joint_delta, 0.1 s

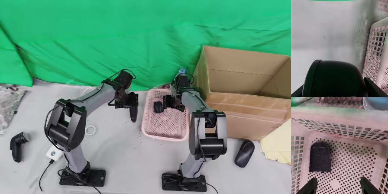R joints 4 98 65 -36 -9 3, 376 -171 71, 33 19 -92, 7 -98 -18, 69. L joints -24 102 75 -43 10 -27, 356 43 88, 22 -28 -93, -1 -96 28, 76. Camera -109 -40 877, 55 0 -84, 4 -100 2

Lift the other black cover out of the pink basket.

R505493497473465502501 L481559567409402531459
